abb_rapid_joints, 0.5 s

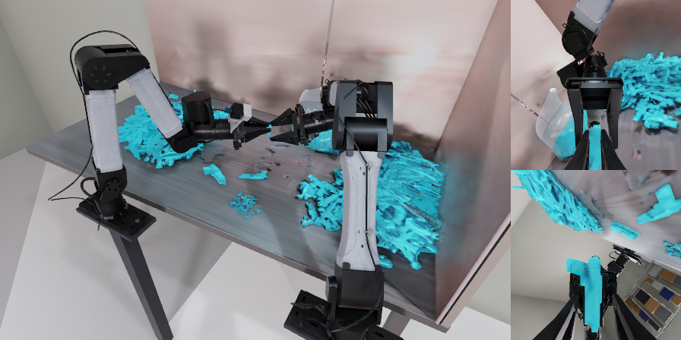R joints 24 134 112 -62 -72 59, 361 29 156, -35 88 -31, -66 -47 -59, 42. L joints -27 100 29 71 29 35, 339 41 176, 55 -84 1, -68 -45 -58, 14. Camera -314 -297 602, 68 39 -62, 50 -87 0
T_ROB_R: MoveAbsJ [24.1,133.6,112.2,-61.7,-71.6,58.7], vmax, fine, tool0;
T_ROB_R: g_MoveTo 42.1;
T_ROB_L: MoveAbsJ [-27.2,99.9,29.1,71.1,29.4,34.8], vmax, fine, tool0;
T_ROB_L: g_MoveTo 14.1;

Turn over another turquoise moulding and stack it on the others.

T_ROB_R: MoveAbsJ [24.0,135.0,113.4,-61.6,-71.9,58.4], vmax, fine, tool0;
T_ROB_R: g_MoveTo 8.8;
T_ROB_L: MoveAbsJ [-27.2,99.9,29.1,70.7,29.6,34.7], vmax, fine, tool0;
T_ROB_L: g_MoveTo 8.6;
